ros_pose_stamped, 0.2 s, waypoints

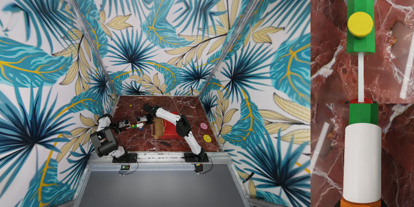R 278 152 95, -14 48 -87, 95 30 1, 33. L 226 330 94, 16 -53 -83, -96 -28 0, 20. Camera -105 62 890, 63 -2 -78, -1 -100 2
right_pose: {position: {x: 0.2784, y: 0.1521, z: 0.0952}, orientation: {x: -0.570, y: -0.780, z: -0.155, w: 0.204}}
right_gripper: {position: 0.0329}
left_pose: {position: {x: 0.2262, y: 0.3305, z: 0.0941}, orientation: {x: 0.766, y: -0.575, z: 0.232, w: 0.171}}
left_gripper: {position: 0.0196}

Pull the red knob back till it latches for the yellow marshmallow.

right_pose: {position: {x: 0.2804, y: 0.1431, z: 0.0920}, orientation: {x: -0.577, y: -0.780, z: -0.140, w: 0.197}}
right_gripper: {position: 0.0000}
left_pose: {position: {x: 0.2261, y: 0.3408, z: 0.0913}, orientation: {x: 0.770, y: -0.580, z: 0.216, w: 0.157}}
left_gripper: {position: 0.0000}
